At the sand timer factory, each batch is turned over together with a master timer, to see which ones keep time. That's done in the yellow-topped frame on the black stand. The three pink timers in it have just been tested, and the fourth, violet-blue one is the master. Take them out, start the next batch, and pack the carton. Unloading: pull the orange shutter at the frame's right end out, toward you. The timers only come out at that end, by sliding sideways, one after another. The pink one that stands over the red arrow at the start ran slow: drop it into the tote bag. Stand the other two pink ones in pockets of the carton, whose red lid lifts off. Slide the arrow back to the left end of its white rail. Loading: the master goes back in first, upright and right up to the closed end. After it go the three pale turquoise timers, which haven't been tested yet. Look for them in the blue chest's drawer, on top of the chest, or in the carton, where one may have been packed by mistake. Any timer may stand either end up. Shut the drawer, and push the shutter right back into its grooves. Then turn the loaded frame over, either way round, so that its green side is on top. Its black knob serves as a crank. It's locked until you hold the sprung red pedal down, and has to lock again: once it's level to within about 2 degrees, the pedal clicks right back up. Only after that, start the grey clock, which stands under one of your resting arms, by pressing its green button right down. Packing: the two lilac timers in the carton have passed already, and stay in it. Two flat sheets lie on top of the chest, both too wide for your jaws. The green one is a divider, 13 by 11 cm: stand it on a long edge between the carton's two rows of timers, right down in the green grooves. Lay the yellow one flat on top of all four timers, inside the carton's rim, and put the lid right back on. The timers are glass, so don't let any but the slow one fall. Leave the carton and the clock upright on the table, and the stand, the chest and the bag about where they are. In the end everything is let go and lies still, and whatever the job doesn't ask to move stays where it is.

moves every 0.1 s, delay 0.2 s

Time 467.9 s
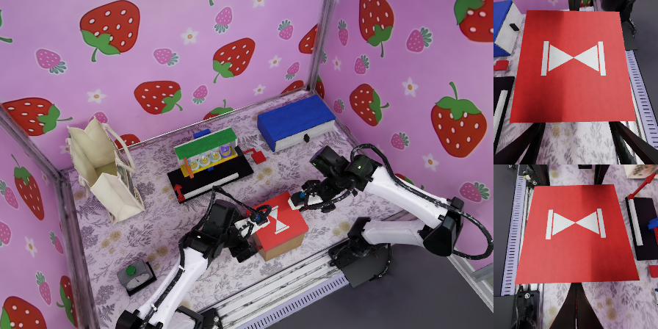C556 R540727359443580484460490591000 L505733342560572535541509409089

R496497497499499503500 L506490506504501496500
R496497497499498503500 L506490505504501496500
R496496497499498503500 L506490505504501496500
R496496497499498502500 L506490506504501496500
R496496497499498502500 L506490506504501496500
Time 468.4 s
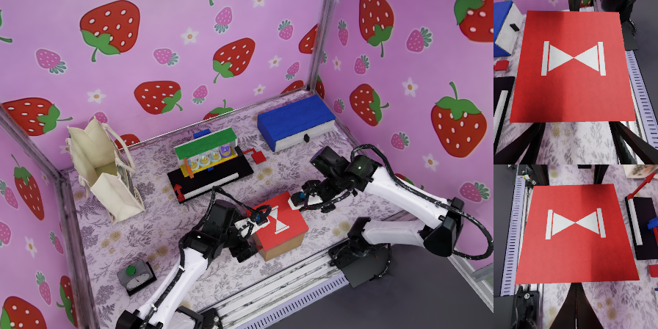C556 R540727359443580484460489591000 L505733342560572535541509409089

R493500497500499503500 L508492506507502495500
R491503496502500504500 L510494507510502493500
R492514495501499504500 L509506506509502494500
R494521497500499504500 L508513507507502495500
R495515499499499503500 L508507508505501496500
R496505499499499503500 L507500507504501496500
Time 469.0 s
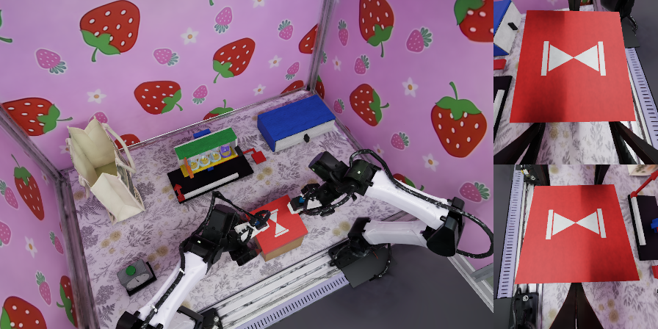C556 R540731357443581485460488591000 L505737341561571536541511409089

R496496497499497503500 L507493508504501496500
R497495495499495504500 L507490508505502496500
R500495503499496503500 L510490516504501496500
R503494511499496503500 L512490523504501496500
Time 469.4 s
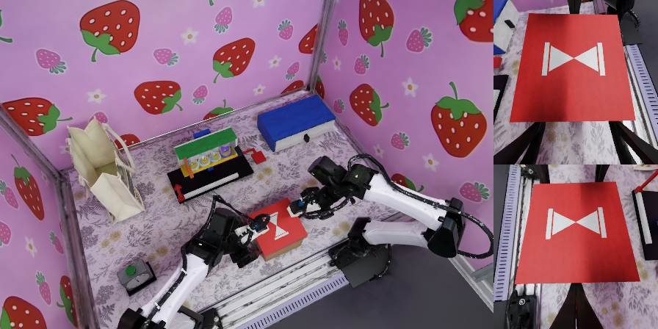C556 R540735357444581485460489591000 L506740341561571536541511409089

R502494511498498503500 L512489522503501497500
R499493507498499502500 L509487516503501497500
R495491498498496504500 L506489507502502497500
R493487495498495506500 L504490504501502497500
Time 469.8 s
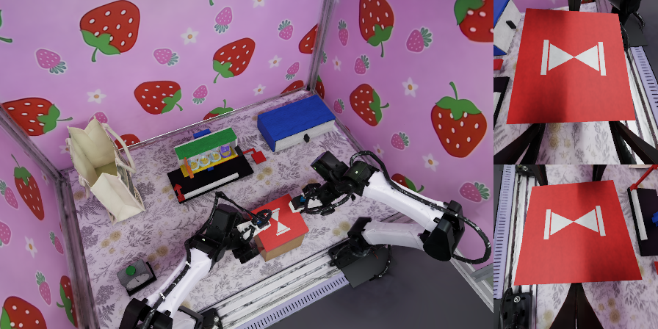C556 R542736361443581487461488591000 L507741345561570536541511410089

R493491495494494509500 L504493503496502500500
R492495495490493512500 L504496502491502502500
R493502498487495512500 L505496505489502503500
R494509499486496511500 L506495507490502502500
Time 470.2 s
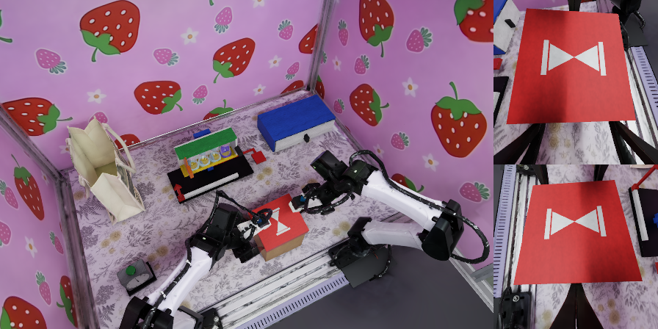C556 R542736361442580485460489591000 L507741345560572535541509409089

R494509499490497509500 L507496507494502500500
R493508497493498508500 L507496507498502498500
R493506495495498507500 L506499505500502497500
R494503494495498507500 L505501504500502498500
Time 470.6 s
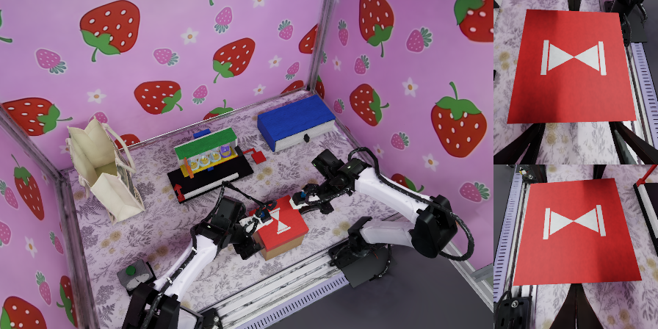C556 R542742363440577476461498592000 L507743346556578527541502409089

R495498493495498506500 L505501504
R496496492494498506500 L505501503
R496495492494498505500 L505499503500502497500
R496494492494498505500 L505499503500502497500
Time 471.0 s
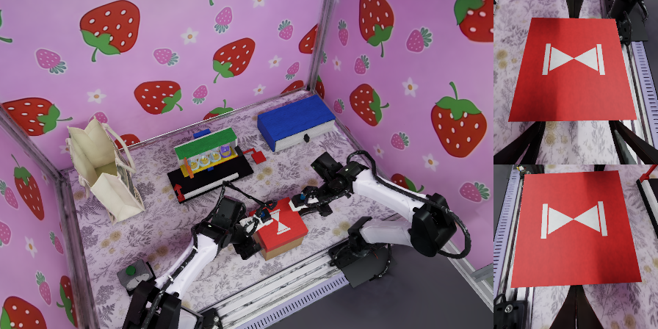C556 R542745363440576476462498592000 L507744346556579526541501409089

R500496494495498504500 L496502498499501499500
R504497496495499502500 L486506493497500501500
R512496499495498502500 L479505490497500501500
R519494502496499501500 L473503485497501501500
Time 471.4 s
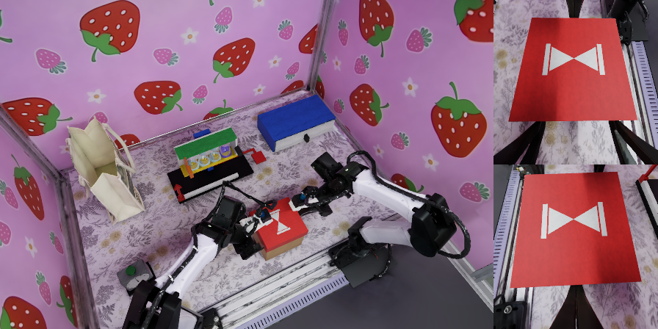C556 R542745363439575476462498592000 L507744346556578526541501409089

R519496500496499499500 L476506484495501503500
R516497495496498497500 L481514480491501504500
R514486492496497496540 L484507478488501505500
R515474494496499495540 L481496477487499506500
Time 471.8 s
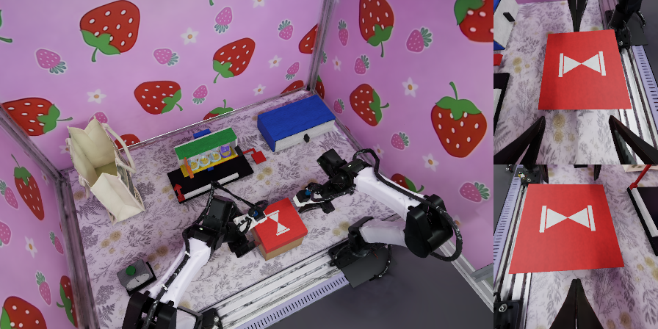C556 R544744366434571476462496592000 L504739347560573532541507409089

R516467495496500495540 L480486478487499506500
R518468493494500494520 L480479479489499506500
R518482488492500493512 L482493478487499506500
R517492486492500492500 L483509476485499506500
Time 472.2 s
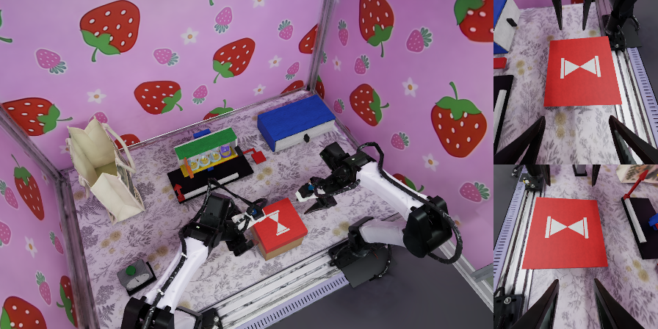C556 R544736367433571477460492591051 L503733347561573532540507408089

R515500486492500492500 L484518476485498506500
R514501489493500493500 L485518479486498506500
R512501491494501493500 L486517481487498506500
R512500492494501494500 L486517481487498506500
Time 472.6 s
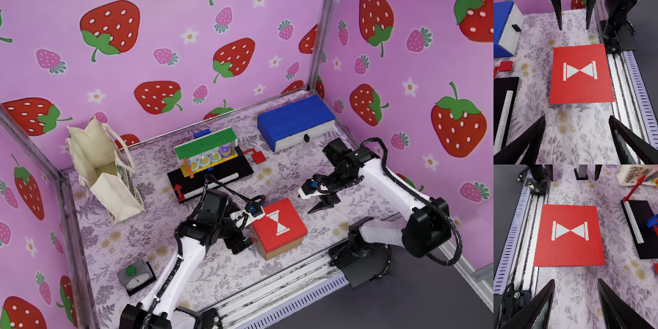C556 R545732366434571475459494591058 L502729346561573532539507408089

R511500492495501494500 L487516482488498506500
R509502493495501494500 L490513483489499505500
R507503493496500495500 L492511486491499504500
R506503495497500496500 L494509489493500503500
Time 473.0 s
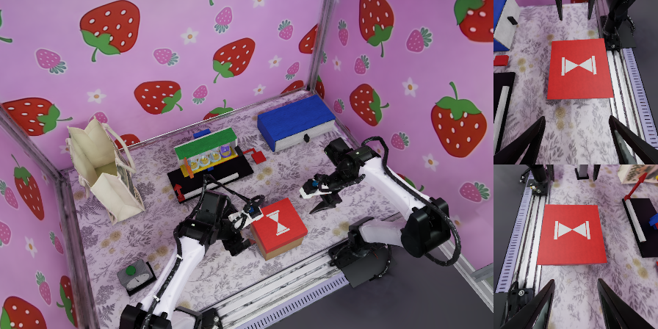C556 R547732366435571474460497592058 L500731345559575529540504408089

R504501497 L496506493495500503500
R502500499 L497504496497500502500
R500500500 L499502498
hold
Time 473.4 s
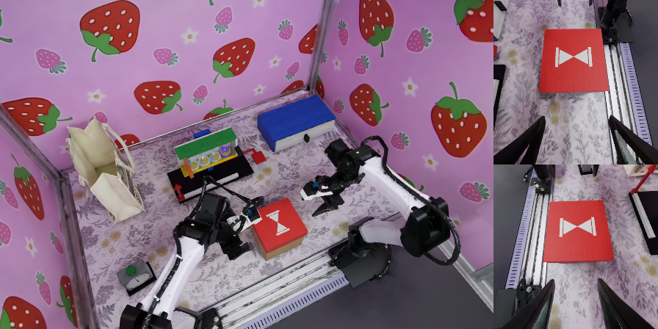C556 R548732364438573472460501591058 L499733341557578524540499408089

L500500502
L501499502
L501499502
L501498502
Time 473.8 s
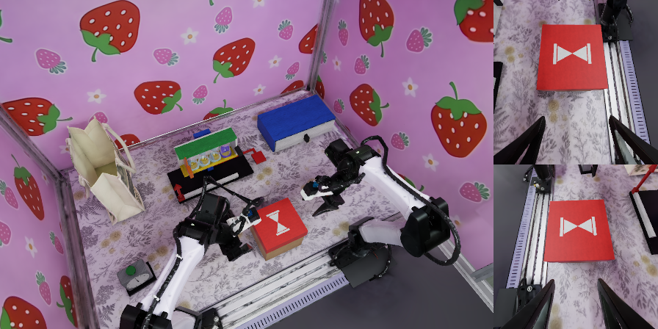C556 R549732364438573472460501591058 L498733341556579523540498408089

L501499501
hold
hold
hold
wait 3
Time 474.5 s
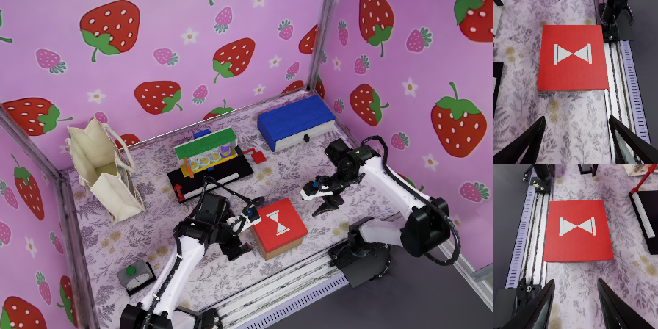C556 R548732364438573472460501591058 L498733341556579523540498408089

hold
R495496513500506502514 L496499508503495499500
R489491527501511503514 L492499516506490497500
R484487538501516504508 L489499522508486496500
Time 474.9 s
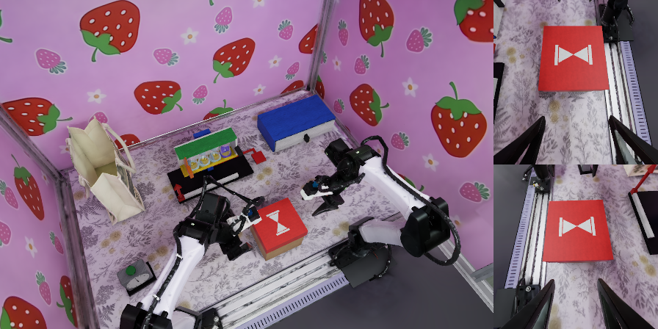C556 R548732365438573472460500592061 L499733342556579524540499409089

R480484545502519505500 L482502523509483496500
R479483548502521506500 L479503523510481495500
R481484545502520506500 L478503521509482495500
R480486546503522507500 L473504524510481495492
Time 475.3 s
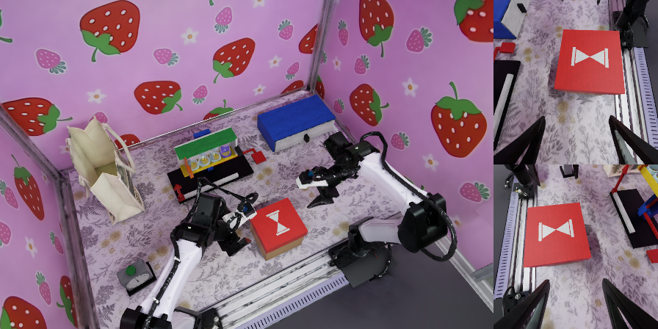C556 R545730374433572482473499596072 L495734347555575536551504414089

R479488548504524507500 L468505527512480495492
R483491540504520506500 L473504523510483496484
R484494537504519506500 L471503522511485496484
R485499533503519506500 L469501525512485496484
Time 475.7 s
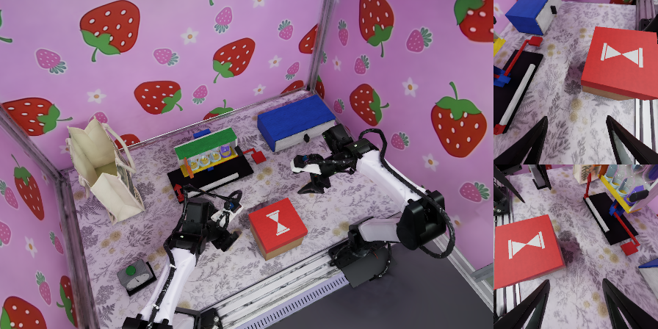C556 R540727386427568498494496600072 L486737353549570552567508426079

R485501532503519506500 L463504525511484496484
R485500532504520506500 L463504524511485496484
R485498532505520507500 L463504525511485496484
R485498532506520507500 L462507525510485496489
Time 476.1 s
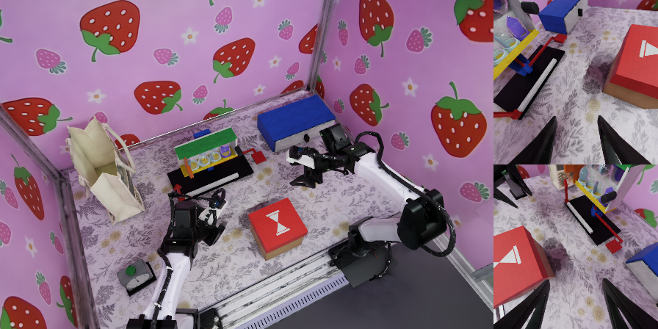C556 R536728394425565511511496599072 L476739360541564565579512439054

R489496527506517506500 L474504519508490496494
R488496529506518507500 L473503518509489496500
R487498530506520508500 L471502519509487496500
R487500530506520508500 L468505518509485495500
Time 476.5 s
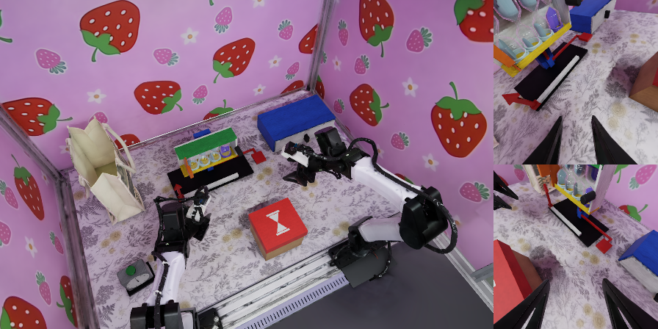C556 R533729400426563524527495596072 L464742367531558575587514453040

R485504533506523509500 L466506519509481495500
R484506538506527510500 L463506520511478495500
R483509540506530512500 L463505520513475494500
R484509542507532513500 L463503519514472494500
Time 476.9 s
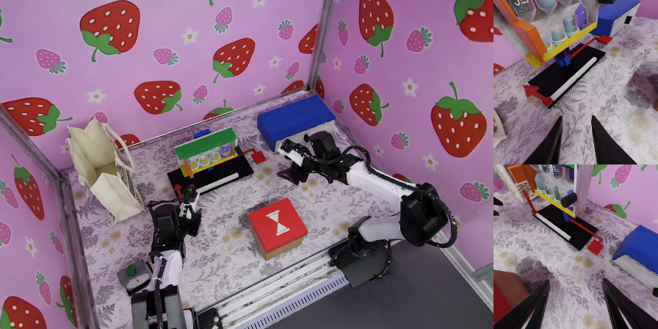C556 R529733405428559537543495590072 L455746372521553582594512468040

R485508544508533514500 L468499517515471494500
R485507544508533514500 L471495517516470494500
R486508542508532514500 L477497515516470493500
R487510540508531514500 L481500512515469493500
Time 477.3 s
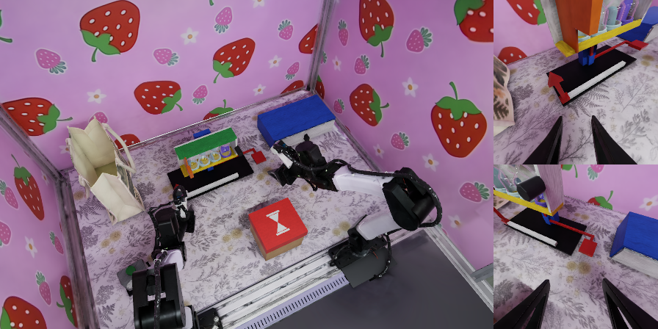C556 R524743412438557554564498577072 L446751377502546589599509493040

R487511534507525511500 L485502510513473494500
R488508529506519509500 L487500508511477495500
R488501525506514508500 L487497507510481496500
R487492523507510508500 L489495506508485497500
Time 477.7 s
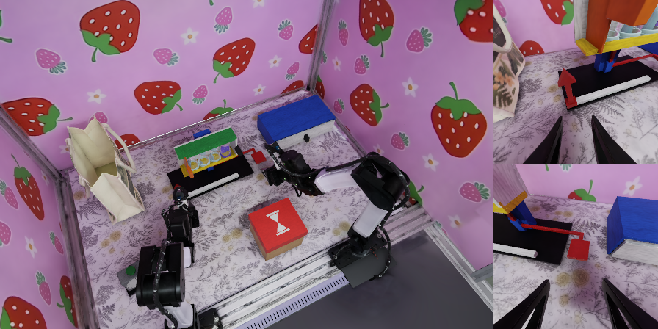C556 R520755420450556567580500560072 L444755381483540590599504517040

R487490521507507507500 L490495509507490498500
R488491519506505505500 L492496511505494499500
R489492517506504504500 L493499511504496500500
R490492516506503504500 L494500510503497500500
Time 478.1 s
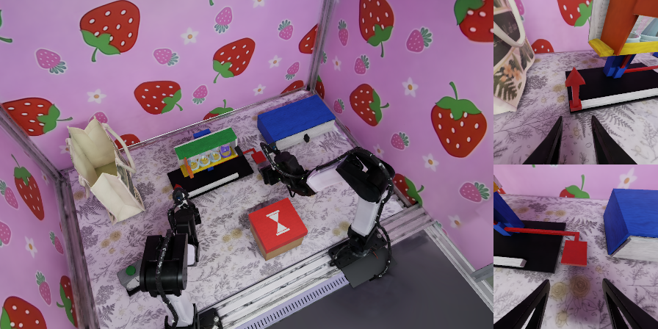C556 R518759424455555570585501553072 L442757383474536589596501528040

R491493515505503504500 L495500509502498500500
R492493516505502503500 L495500509
R491493516505502503500 L495500509
R492492514505502503500 L495502507
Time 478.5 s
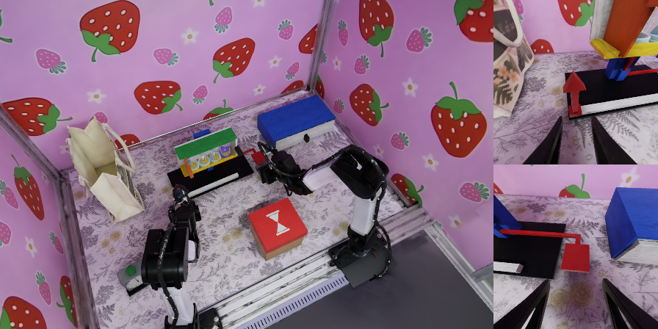C556 R516760426455555571585501553072 L441758386473536589596500529040

R493492512505502503500 L495501503
R495491511505502504500 L496499501
R496490510505502504500 L496498501
R496489510505502504500 L496498501
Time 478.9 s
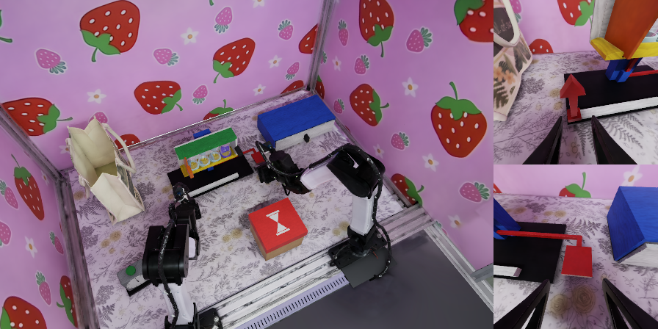C556 R515761427455555571585501553072 L441759388473536589596500529040

R496490510505502503500 L496498501
R496490510505502503500 L497498501
R497491509505502503500 L498498500
R499493507504502502500
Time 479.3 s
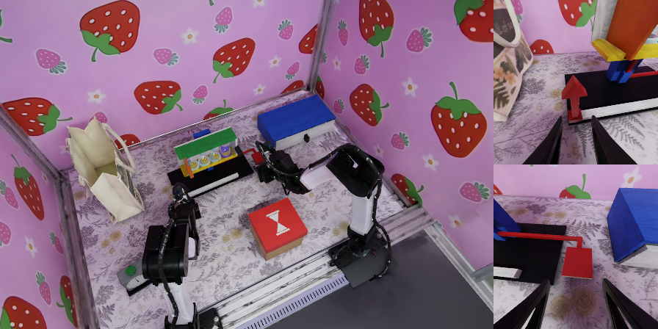C556 R514761427454554571585502553072 L440758388472535589596500530040

R501496505
R501498502
hold
hold
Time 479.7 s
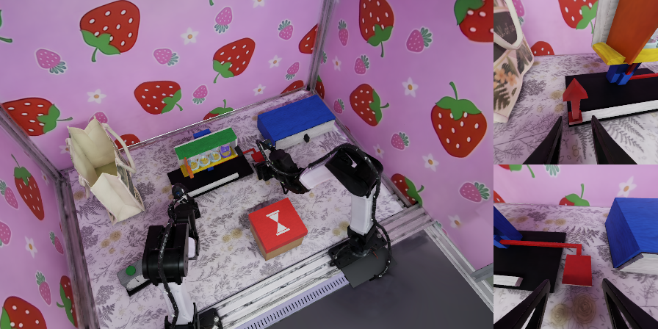C556 R513759429454550574586502552072 L440758389472534590595500530040

hold
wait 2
R496505505499499499492 L498503505500500500492
R492509511499499499492 L496505511499500500492
R490513516499499499494 L494506516500500500491
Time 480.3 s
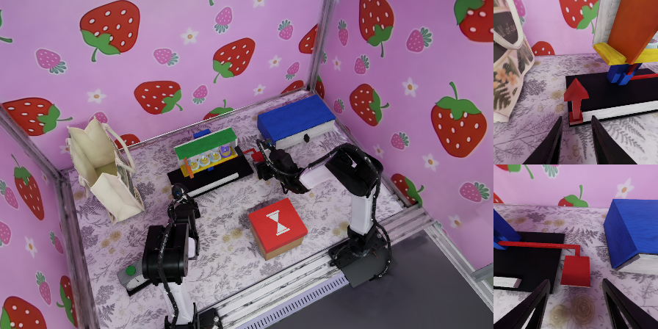C556 R514759430455549574586502551070 L440758389472534590595500530038

R490515516 L494505519500501500495
R493509510 L497504512
R495503504 L501502507
R497499500 L504500502
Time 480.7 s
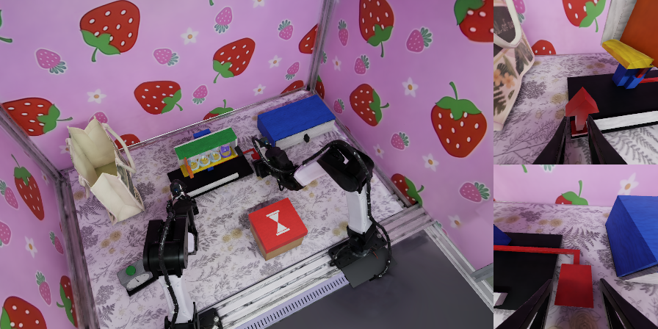C556 R511763435456551574586500550064 L437760393470534589595500532028

R497498499 L505500502
R497499499500498502492 L505500502500503500492
R497499499500498502492 L505500502500503500492
R498499499500499501484 L504500502500502500485
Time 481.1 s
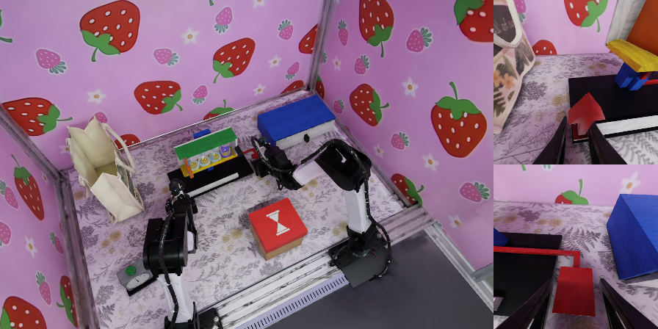C556 R511763436456550574586500551062 L436760394469534589594500533026

R500501499499499500484 L503500502500502500487
R500501499499500500484 L502500501500501500489
R500501498499500500484 L499500500500500501491
R500501498499500500492 L499500500500500501495
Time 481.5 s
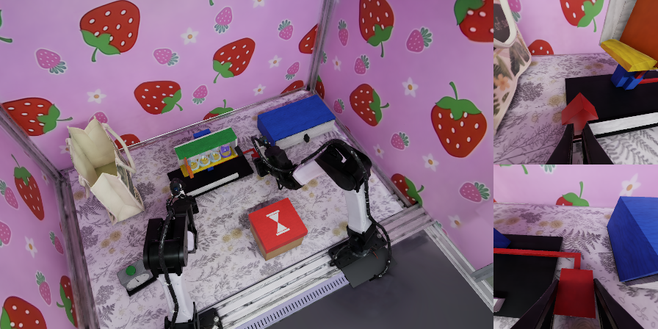C556 R510762436455550574586501551046 L438760394472534590595499530011

R500501499499500500492 L499500500500500501495
R500501498499499500492 L499500500500500501495
R500501499
hold
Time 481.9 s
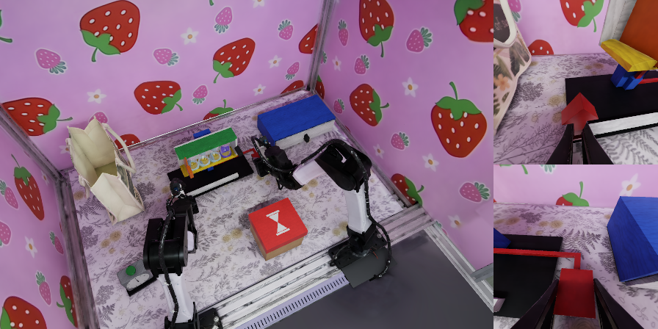C556 R510762436455550574586501551046 L438760394472534590595499530011

hold
R502501494 L500500498
R505500490 L501501495
R507499487 L501501493499500501490
R510499483 L502502491
R512499481 L503502490
R513499481 L503502489
R511499483499498497490 L501502490
R509499484499498497490 L500502490
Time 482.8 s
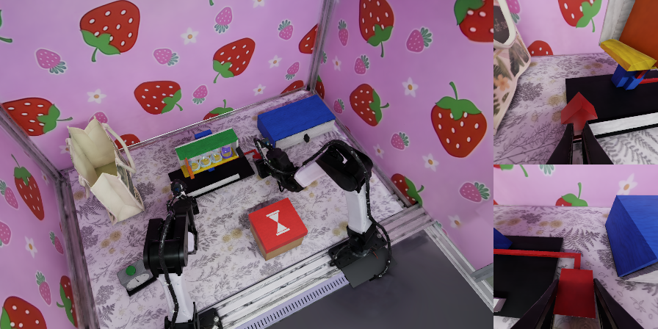C556 R512762434455548575587503550046 L439760394473534590596500529011

R509500483499497497490 L499502490498498499490
R509500483499497497490 L498502489498497499490
R508500485500497497490 L498502490498497499490
R506499487500496497490 L497502490498497499490
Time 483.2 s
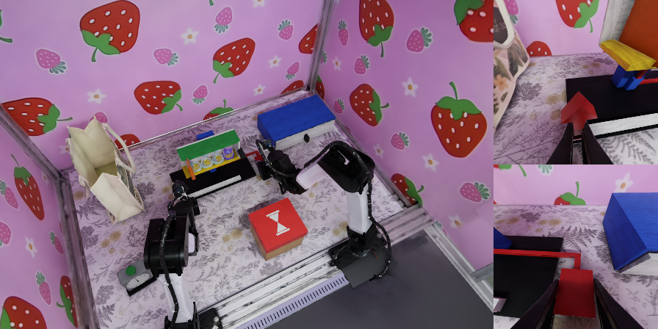C556 R514762432457548576588503548046 L440760393474533591596500528011

R505499488500496497490 L495502491498497499490
R505499489500496497490 L495502491498497499490
R504500491499496497490 L495501493498497499490
R504501493499496497490 L495501495499497499490
R503501492499496497490 L495501495499497499490
R502501492499496497490 L495501495499497499490
R502501492499496497527 L495501495499497499527
R502501492499496497527 L495501495499497499527
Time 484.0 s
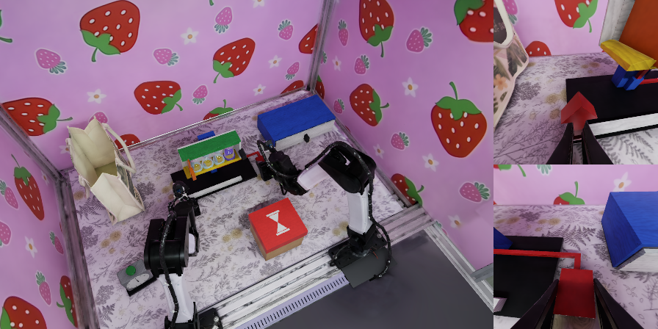C556 R514762431457548576588503548046 L440760393474533591596500527011

R503500493500497497519 L495500495499497499522
R504497496 L500498498
R504496499 L502495501
R502497500 L503497501
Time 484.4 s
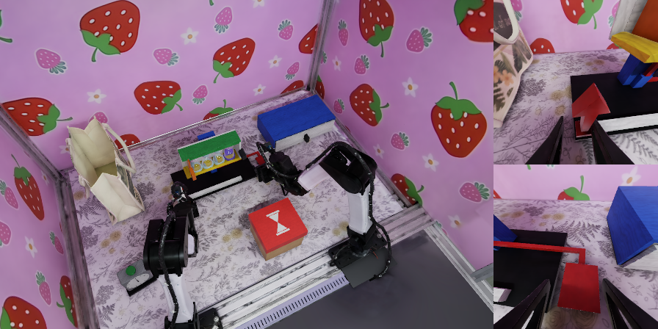C556 R514764429454551573585503552072 L438761391471535589595501531037

L503499501
L503499501
R502499501 L502500501
R501499502 L502500501
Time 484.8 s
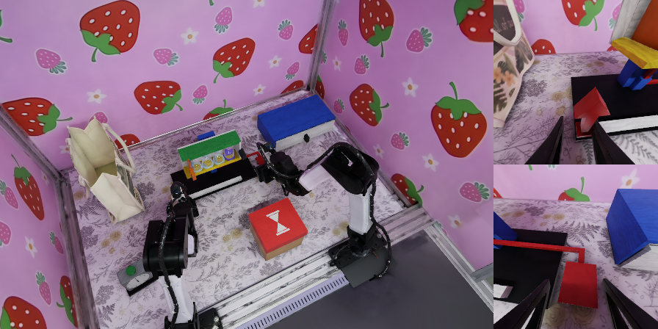C556 R514763429454551573585502552072 L438760391471534589595500531037

hold
hold
hold
hold
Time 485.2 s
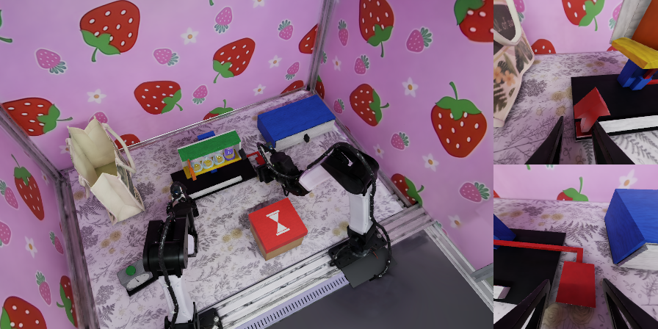C556 R515763429455550574586501552072 L438760391471535589595500531037

hold
R505494491498499499500 L506497492
R510489481497498497500 L511495483
R514478475498494498500 L516491478501503500512
R513472473499491499500 L518488478502505500512
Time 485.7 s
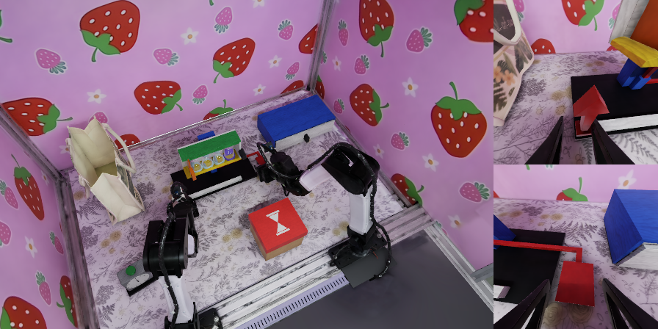C556 R516762429456551574586501551072 L439761390471535589595500531037

R509479477499490499500 L513489484502504500507
R510478479500489500500 L513482479503508501500
R513475480501489501500 L514475473505513502500
R510484484500491500500 L512477475505512502500
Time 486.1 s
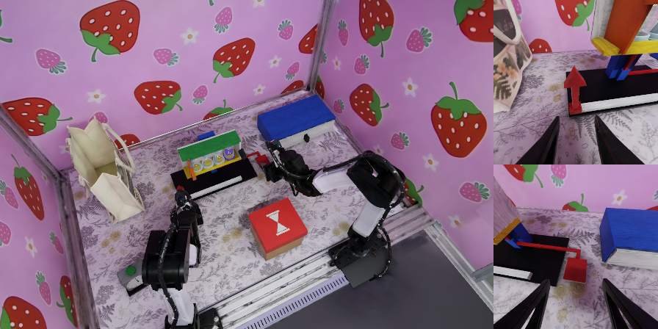C556 R520750422450547573583501556072 L444758383475535590596500526049

R505493490499494499500 L509484484503510502500
R499508494497495497500 L506495492501507502500
R499515494496496496500 L504500492499505502500
R499512496496497497500 L502500492499504502500
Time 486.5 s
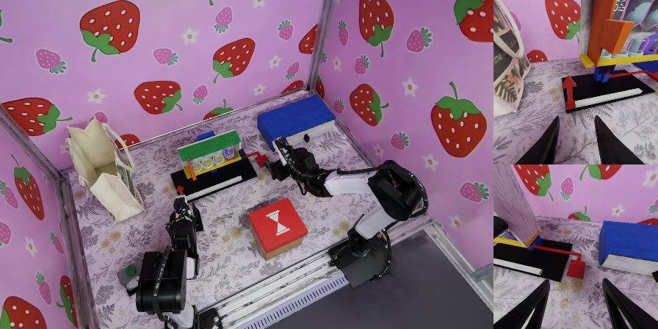C556 R523741419445543572580501561072 L447749376484528595599498517049

R500511497497498498500 L502496492500504501500
R500510498497498498500 L501497493500503501500
R500508499 L501501495499503501500
R500505499 L501504497498502501500
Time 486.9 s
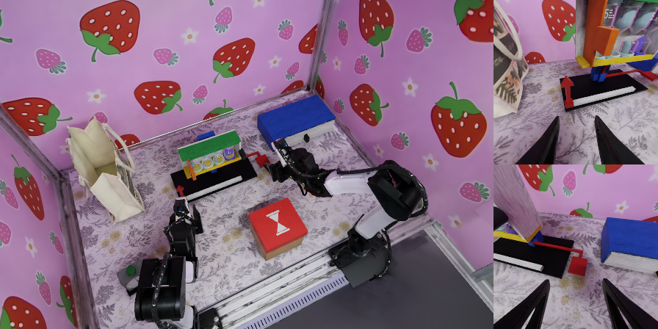C556 R522743418444545569578501562072 L448748374487527595599498514049

R500502499 L500506498498501501500
L499505498
L499504498
L499503499
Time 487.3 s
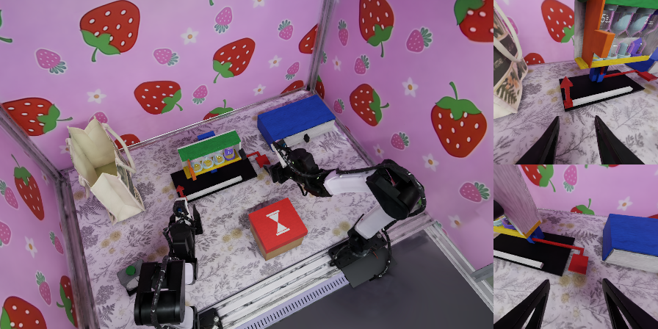C556 R522745418444547568578501563072 L448747373488527596599498513049

L500503499
L500502500
L500502500
hold
